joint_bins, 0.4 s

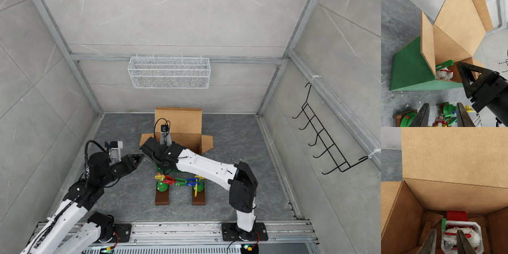R joints 61 107 97 -45 45 44, 325 43 217, 80 1 -59, 4 -100 3, 24. L joints -19 40 35 -17 20 -49, 247 158 231, 71 -61 -36, -12 -60 79, 34. Camera -124 -42 876, 65 -2 -76, -1 -100 2

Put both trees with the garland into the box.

137 83 76 135 127 127 86 67 126 137 104 62 141 105
